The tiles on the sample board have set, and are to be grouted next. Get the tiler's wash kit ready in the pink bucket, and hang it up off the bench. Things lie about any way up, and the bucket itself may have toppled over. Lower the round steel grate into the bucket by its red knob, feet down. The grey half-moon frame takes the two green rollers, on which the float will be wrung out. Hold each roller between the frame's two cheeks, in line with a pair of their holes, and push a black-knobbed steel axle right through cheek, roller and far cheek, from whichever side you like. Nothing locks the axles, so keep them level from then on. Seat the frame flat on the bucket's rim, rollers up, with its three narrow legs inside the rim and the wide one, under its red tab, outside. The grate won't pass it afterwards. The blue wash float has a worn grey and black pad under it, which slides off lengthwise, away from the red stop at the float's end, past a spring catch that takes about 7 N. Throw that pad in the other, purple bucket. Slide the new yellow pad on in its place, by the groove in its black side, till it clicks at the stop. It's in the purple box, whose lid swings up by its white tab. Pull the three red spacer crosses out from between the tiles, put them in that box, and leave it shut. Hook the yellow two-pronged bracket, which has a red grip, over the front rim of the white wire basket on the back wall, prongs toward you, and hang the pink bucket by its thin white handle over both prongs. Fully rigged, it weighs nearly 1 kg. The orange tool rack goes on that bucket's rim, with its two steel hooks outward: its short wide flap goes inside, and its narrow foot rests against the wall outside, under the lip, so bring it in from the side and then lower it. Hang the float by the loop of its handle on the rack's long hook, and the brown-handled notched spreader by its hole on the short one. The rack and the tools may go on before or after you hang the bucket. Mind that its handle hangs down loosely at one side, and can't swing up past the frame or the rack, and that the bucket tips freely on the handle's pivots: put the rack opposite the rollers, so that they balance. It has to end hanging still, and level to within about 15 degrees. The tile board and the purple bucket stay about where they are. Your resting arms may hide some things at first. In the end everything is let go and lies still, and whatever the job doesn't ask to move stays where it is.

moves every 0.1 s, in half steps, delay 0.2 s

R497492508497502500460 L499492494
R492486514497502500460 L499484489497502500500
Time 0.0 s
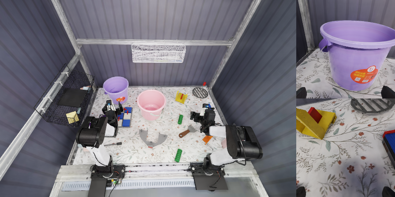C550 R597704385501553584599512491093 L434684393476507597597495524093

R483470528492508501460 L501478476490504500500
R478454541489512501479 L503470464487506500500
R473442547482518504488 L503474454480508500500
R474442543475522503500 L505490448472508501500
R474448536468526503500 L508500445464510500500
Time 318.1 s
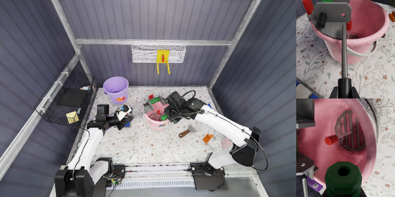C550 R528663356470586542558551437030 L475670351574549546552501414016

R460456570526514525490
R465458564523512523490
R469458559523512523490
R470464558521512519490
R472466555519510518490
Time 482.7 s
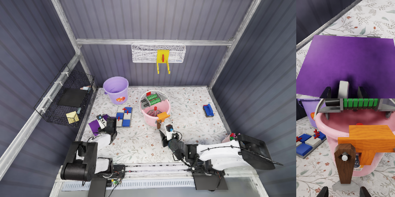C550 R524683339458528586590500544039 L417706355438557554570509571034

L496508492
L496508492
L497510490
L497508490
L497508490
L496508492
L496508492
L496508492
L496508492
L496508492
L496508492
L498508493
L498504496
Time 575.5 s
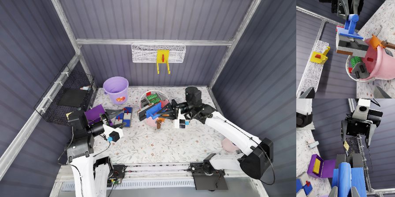C550 R515632335403510478485404523016 L473629330583514554509592462073

R546498549526548513490 L553500575549520515500
R541498548524544511490 L561498568550518511500
R526494541518532509490 L543496549541510506500
R518492539515526507490 L539494541538506504500
R511490534511520506490 L540496534534506502500
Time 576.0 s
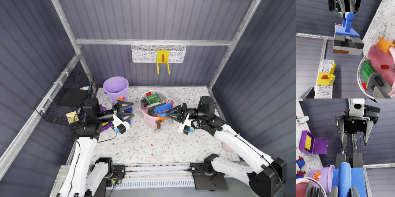C550 R525634338400505504495401512016 L483630342592511538496598482073

R511494531508518503490 L546496526532508502500
R509494530508516503490 L533500523523504500500
R508496529506514502490 L525504520518500499500
R505498529504512501490 L523506516517500498500
R505500527503512502490 L527508514514500498500
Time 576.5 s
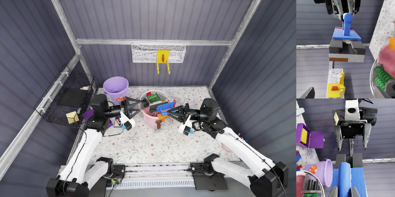C550 R526633339400503509498400509016 L491630346595506531494600498073

R505500527502510501490 L525508514513500500500
R503500525502510501490 L522506514511500499500
R503496525504510501490 L516506512508498499500
R503496525504510501490 L516510512507498501500
R503496525504510501490 L518512509
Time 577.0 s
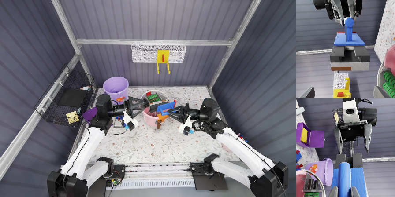C550 R526634339401503510498400509016 L495629347596503527495600506073

R503496525504510501490 L517514511504498501500
R503496525504510501490 L511514511
R503496525504510501490 L507512511
R503496525504510501490 L504512508
R503496522504508501490 L504512508
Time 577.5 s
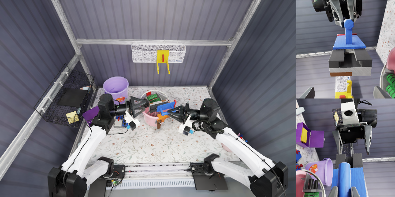C550 R527634339401503511498400509016 L497630347597503526495600508073

R501498518504506501490 L504512508
R499496512 L504512508
R499496507 L504512508
R499496504 L504512508
R499496504 L505510507
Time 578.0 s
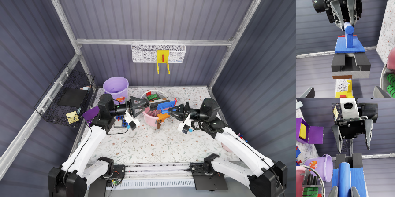C550 R527634342401503514498400509016 L497630348597503526495600508073

R499498504 L503506505
R499496504 L502502504
R499498504
R499498504
R499498504
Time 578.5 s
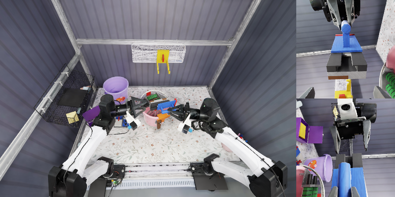C550 R527634342401503514498400508016 L498631348596503528495599508073

R499498504
R499498504
R499498504
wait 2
R500496500
hold
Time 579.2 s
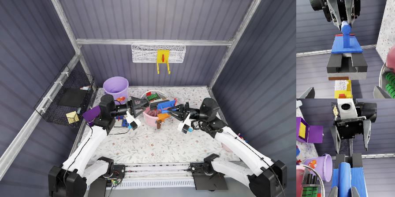C550 R527634342401503514498400508016 L498631348596503528495599508073

L504500501
L509502502
L518502504
L525502507
R500496500 L528500509501496498500
L526498513
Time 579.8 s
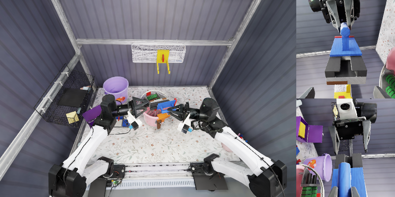C550 R527634342401503514498400508016 L500632348596503527494600508073

L519494512502494497500
L516494512
L514494511
L513494510
L511492509
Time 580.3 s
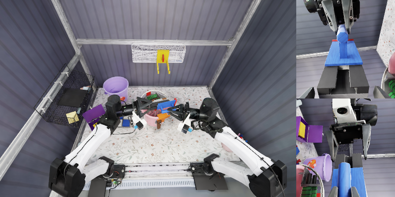C550 R527634342401503514498400507016 L505633350596503528494599509073

L511488509
L511486506
L508484506
L502482504
L500480503
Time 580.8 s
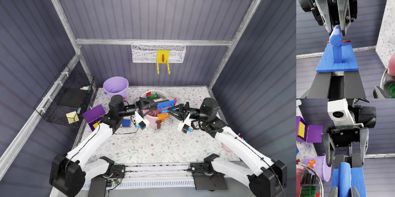C550 R527634342401502515499400507016 L508634351596504528494599508073

L500480503
L499480502
L499480502
L499480502
L499480502
L499480502
L499480502
L499480502
L499480502
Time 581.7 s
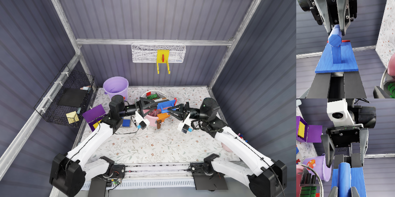C550 R527634342401502515499400507016 L508634351596504529494599508073

L499484502
L500492500
hold
hold
hold
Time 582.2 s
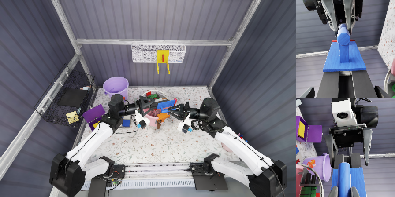C550 R527634342401502515499400507016 L508632351596502529495599509073

L500500500500500500460
L500500500500500500460
L500500500500500500460
L500500500502500501460
L500500500502500501460
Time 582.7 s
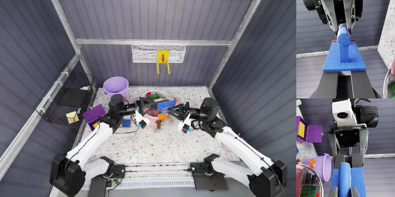C550 R527634342401502515499400507016 L508632351596502529495600509055

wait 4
L497500500
L496500502
R503502500 L493502502
L492502501
R504502501 L488502499
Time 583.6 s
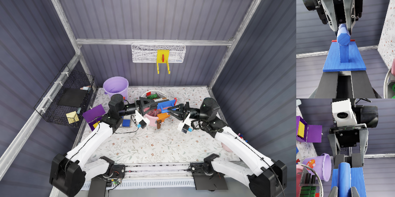C550 R527633342401502515499400507016 L508632351596502529495599509055

R506502502 L487500497
R508502503 L484502498
R509502502 L481500495
R507502501 L479502494
R507502501 L479500494
R506502499 L481502492
R507502498 L481502492
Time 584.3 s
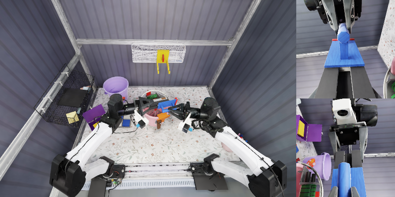C550 R528633343401502515499400507016 L507632351596502528495599509055

R507502495 L480504490
R507504495 L479504488
R508504493 L475504486
R509504495 L474506485
R512506494 L471506485
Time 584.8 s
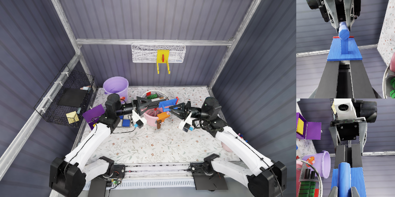C550 R529633344401502517499400506016 L504631351596502529495599509055

R512506494496496499490 L470508484
R511508493496496499490 L470508484
R509508492494494498490 L471510482
R510508490494494498490 L474512482
R509510492494496498490 L476512481
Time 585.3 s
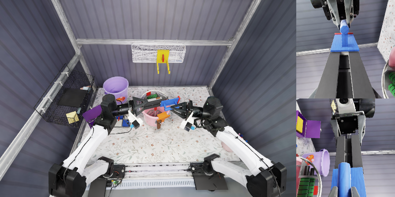C550 R531633345401501517500400505016 L499630350595502530495599510055

R507506491 L481518482496504502490
R506504489 L482520484493504502490
R507504491 L482524484492504504490
R506502489 L485524486493504502490
R506502489 L488522486493504502490
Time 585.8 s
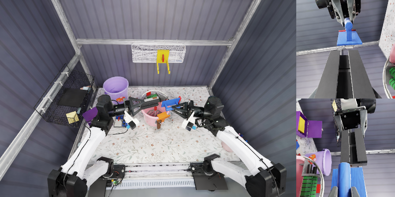C550 R533634346401502517499400507016 L495629349595501531495599512055

R503502490 L491522488493504502490
R501502488 L494522488493504502490
R501502488 L496520489493504502490
R501502488 L496520489494502501490
R500502490 L495518491494502501490
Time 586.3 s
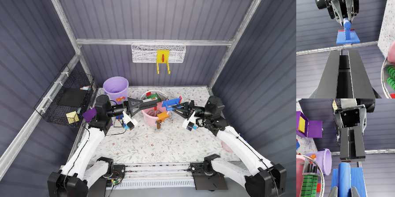C550 R534634346401502517499400507016 L494629348595502530495599511055

R500502490 L496518492494502501490
R500502490 L496518492494502501490
R500502490 L496518492494502501490
R500502490 L496518492493502499490
R500502490 L496518492494502501490
R501502493 L496518492494502501490
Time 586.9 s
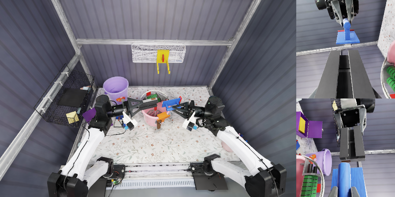C550 R534634345401502516499400507016 L493629348595502530495599512055

R500504497 L496518492493502499490
R498504499 L496518492493502499490
R500504500 L496518492494502501490
R500504500 L496518492494502501490
R500504500 L496518492494502501490
R500504500 L498518493494502501490
R500504500 L496518492494502501490
R500504500 L497516495494502501490
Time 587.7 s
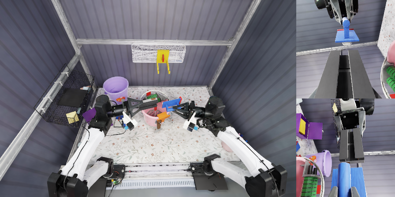C550 R534633345401502515499400507016 L493629348595502530495599511055

R500504500 L497514495
R500504500 L498514496
L498514496
L498514496
L498514496
L498514496
L498512496
L498508496
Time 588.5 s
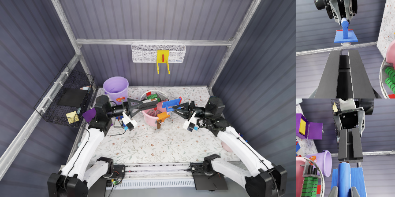C550 R534633345401502515499400507016 L493630347595502530494599511055

L500504497
hold
hold
hold
hold
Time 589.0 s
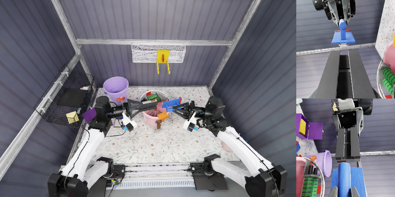C550 R534634345401502515499400508016 L493631347596503529494599509055

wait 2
L495488506498498499490
L490476513496494499490
L478458531487488497490
L470440548480480497490
L459434565470474497490
L454440571461470498490
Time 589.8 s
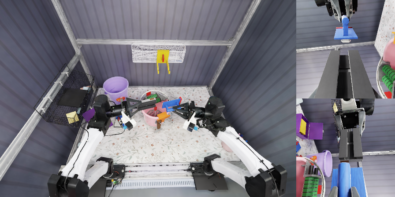C550 R534634345401503515499400508016 L491629349595503532494600506055

L450454577455466495490
L448468576452464496490
L462490554462472496490
L461496556462472496490
L456496562460470496490
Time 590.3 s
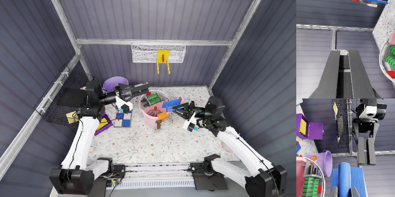C550 R534634345401503515499400508016 L481616363587510549497599485055

L445492579458464495490
L443498582457462497490
L443516580455462495490
L443524580455462495490
L441534578455462495490
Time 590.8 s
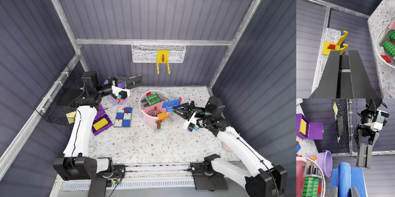C550 R534634345401503515499400508016 L473615375578520560503594465055

L442536577457462497490
L457528555468470498490
L456530552470470497490
L455534554470470497490
L459526552476474499490
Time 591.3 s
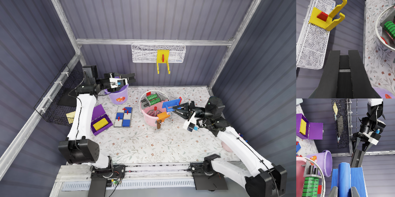C550 R534634345401503515499400508016 L464621388565535567514582445055

L456538557474472497490
L454544558471472498490
L458536554476474499490
L456542557476472499490
L457550555474472497490
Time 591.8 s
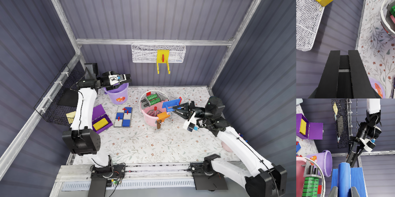C550 R534634345401503515499400508016 L457629398555546570524571434055

L458544554476474499490
L456550557476472499490
L453556557476472499490
L456554552476472499490
L454558555476472499490
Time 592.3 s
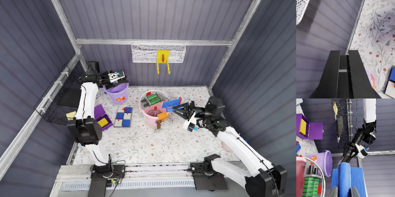C550 R534634345401503515499400508016 L450639407546557568534560428055

L454562555476472499490
L456560552476474499490
L458562551476474499490
L460560548477476500490
L464554540480478500490
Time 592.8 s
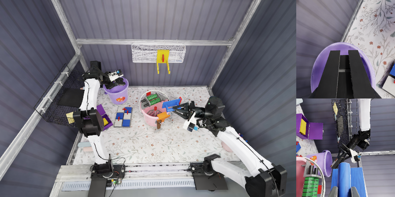C550 R534634345401503515499400508016 L443651417537567565546548425055

L471542528484482500490
L476536521487484500490
L478530521490486500490
L480526522490488500490
L480528522492488501490
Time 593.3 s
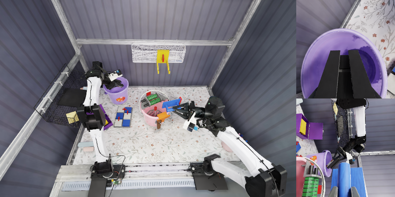C550 R534634345401503515499400508016 L438659423531574560554539425055

L482528519492490501490
L486526515492492501490
L485522516494492501490
L486522515494492501490
L485524513493492499490
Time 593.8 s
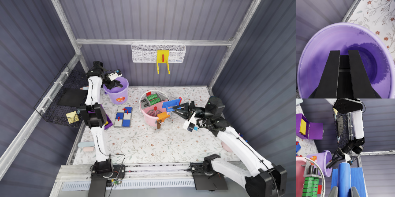C550 R534634345401503515499400508016 L436663426528576558557536426055

L487520513494494501490
L489516511497494500490
L492514507
L492510507
L492510507
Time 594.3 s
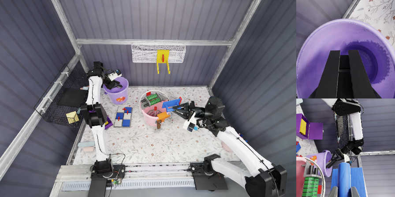C550 R534634345401503515499400508016 L435665426527578557559534426055

L493508509
L493506509
L493506509
L491506508
L493506509
L493506509
L493506509
L493506509
L493506509
L493506509500498503527
L493506509500498503527
L494506508500498503524
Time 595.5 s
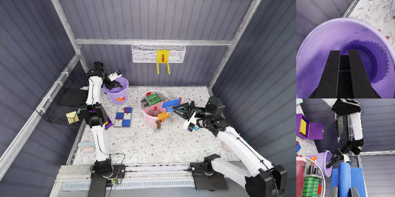C550 R534634345401503515499400508016 L435665426527578557559533426056

L495510506
L495510506
L495510506
L495510506
L495510506
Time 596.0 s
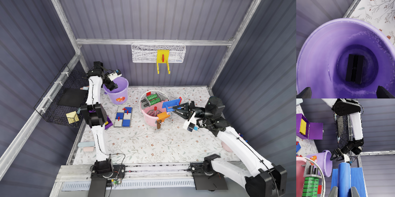C550 R534634345401503515499400508016 L435665426526578557559534427081

L495510506
L495510506
L496510505
L498508503
L499504502
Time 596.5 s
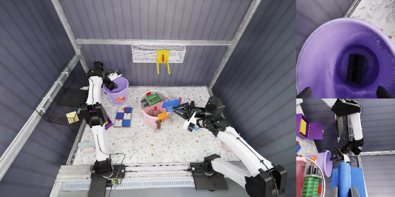C550 R534634345401503515499400508016 L434665427526578557559534427081

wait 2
L499496502
L499490502501498498500
L508464493506498499500
L516442482507498501500
L532436466506496502486
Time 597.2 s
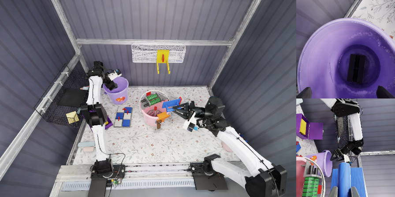C550 R534634345401503515499400508016 L434665428525578558559535427081

L543430452505496504486
L551446431501496506492
L556466422498496509500
L544482431495496509500
L527496437497496510500
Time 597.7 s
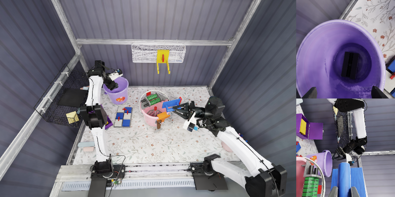C550 R534634345401503515499400508016 L439661420523580555561532428068

L515508438497494510500
L510518429493494512500
L506516431496494512500
L501514434497496513500
L492522433495496513500
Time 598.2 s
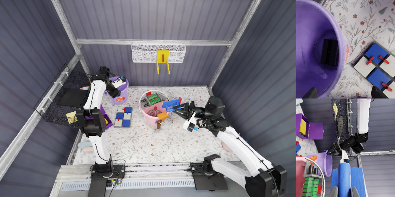C550 R534634345401503515499400508016 L443668403516588545561527426068

L495508455500496510500
L488514457497496510500
L480520454496496512500
L473532441490496515500
L479520453493496512500
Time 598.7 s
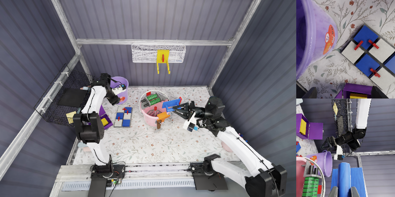C550 R534634345401503515499400508016 L441676392509592537562524425068

L472520455492496514500
L463526453490496515500
L456538440484496518500
L466524456489498514500
L464524459485498516500
